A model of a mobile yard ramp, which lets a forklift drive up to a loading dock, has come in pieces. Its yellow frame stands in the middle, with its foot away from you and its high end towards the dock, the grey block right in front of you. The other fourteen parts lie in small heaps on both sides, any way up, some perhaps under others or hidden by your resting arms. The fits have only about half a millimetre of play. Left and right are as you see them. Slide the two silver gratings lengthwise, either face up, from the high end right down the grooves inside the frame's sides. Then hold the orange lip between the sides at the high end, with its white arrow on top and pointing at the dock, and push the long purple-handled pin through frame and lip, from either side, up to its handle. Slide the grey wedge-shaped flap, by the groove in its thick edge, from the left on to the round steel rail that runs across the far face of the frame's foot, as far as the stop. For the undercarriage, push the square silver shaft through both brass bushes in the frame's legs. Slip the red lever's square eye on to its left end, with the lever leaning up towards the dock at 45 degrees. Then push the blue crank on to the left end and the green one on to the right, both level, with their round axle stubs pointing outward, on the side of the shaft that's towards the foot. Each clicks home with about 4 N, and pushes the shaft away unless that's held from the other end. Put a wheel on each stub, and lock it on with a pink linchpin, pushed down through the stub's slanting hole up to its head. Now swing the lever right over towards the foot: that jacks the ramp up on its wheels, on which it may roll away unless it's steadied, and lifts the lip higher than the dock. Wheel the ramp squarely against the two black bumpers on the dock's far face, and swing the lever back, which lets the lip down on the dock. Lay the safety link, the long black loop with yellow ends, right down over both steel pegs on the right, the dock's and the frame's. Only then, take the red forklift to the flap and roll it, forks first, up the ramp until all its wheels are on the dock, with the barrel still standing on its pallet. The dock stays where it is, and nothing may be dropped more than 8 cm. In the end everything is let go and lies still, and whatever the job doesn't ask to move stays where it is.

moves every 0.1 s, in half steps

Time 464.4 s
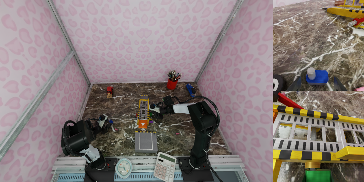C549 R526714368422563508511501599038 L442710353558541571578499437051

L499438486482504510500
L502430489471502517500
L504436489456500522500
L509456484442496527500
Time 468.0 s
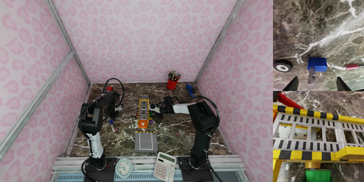C549 R526714368422563508511501599038 L445708356484597482577501436059

L494498493
hold
hold
hold
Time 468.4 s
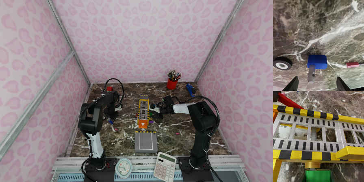C549 R526714368422563508511501599038 L445708355483597481577501436059

hold
L498514498491500506500
L495524497484500512500
L493532495486500511500
L492530493492500508500
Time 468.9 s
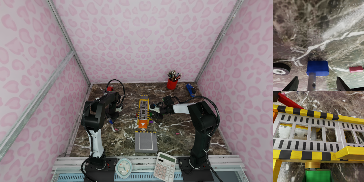C549 R526714368422563508511501599038 L444712356480595475577500436059

L492520492
L492522493
L492526493
L494528493
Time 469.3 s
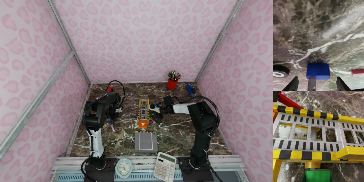C549 R526714368422563508511501599038 L444713355479594475577500436059

L494528493
L494526493
L494520493
L495518495
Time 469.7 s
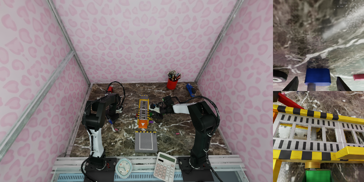C549 R526714368422563508511501599038 L444716355479594475577500436059

L495514495
L494514493
L494512493
L496512491
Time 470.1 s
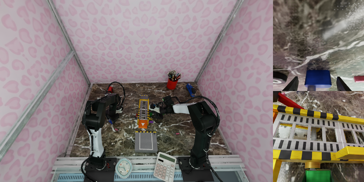C549 R526714368422563508511501599038 L444716355478594475577500436059

L496508493
L497506497
L498502500500500500466
L500500500500500500466
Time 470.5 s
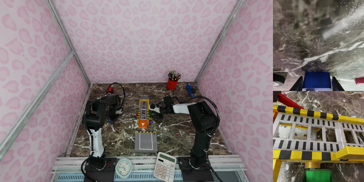C549 R526714368422563508511501599038 L443717354478594475577501436041

L500500500500500500481
L500500500500500500488
L500500500500500500488
L500500500500500500488
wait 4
L500494500
L500488500
L500478498
L500470498
L500460498
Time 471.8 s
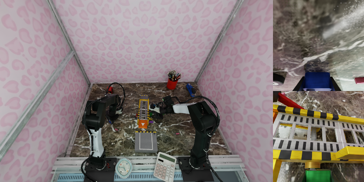C549 R526714368422563508511501599038 L443717354478594474577500436037

L500450500
L501452506
L502456508
L501462506
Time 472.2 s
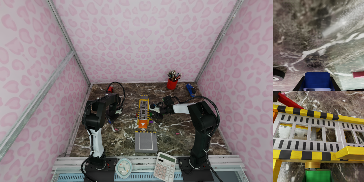C549 R526714368422563508511501599038 L443715353478593472577499436037

L501466506
L502466508506500499490
L502466510506500499490
L502470508506500499490
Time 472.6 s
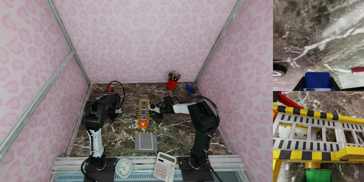C549 R526714368422563508511501599038 L443712354478594473577500436037

L501482504
L500494498
hold
hold
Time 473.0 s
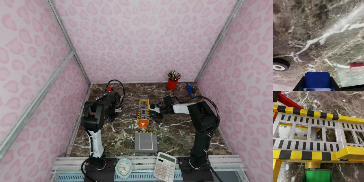C549 R526714368422563508511501599038 L443710354478594474577500436037

L500504502
L500504502
L500504502
L500504502
L500504502
L500504502
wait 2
L505502505503502493490
L511500506506506489490
L521496512509512477490
L530492514514516468490
